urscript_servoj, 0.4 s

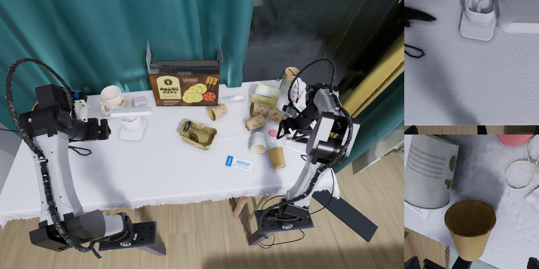R joints -23 113 91 -83 -17 -31, 307 -376 115, -11 36 -93, 8 -92 -37, 86. L joints 13 77 99 -84 7 11, 275 341 321, 47 -1 -88, 0 -100 1, 93. Camera -146 13 914, 53 -3 -84, -10 -100 -2
servoj([-0.4011, 1.9681, 1.5921, -1.4522, -0.2948, -0.5438]) # right
rq_move(19) # right
servoj([0.2242, 1.3455, 1.7207, -1.4720, 0.1160, 0.1921]) # left
rq_move(0) # left

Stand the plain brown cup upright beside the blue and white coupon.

servoj([-0.4086, 2.0219, 1.5976, -1.4742, -0.3221, -0.5739]) # right
rq_move(21) # right
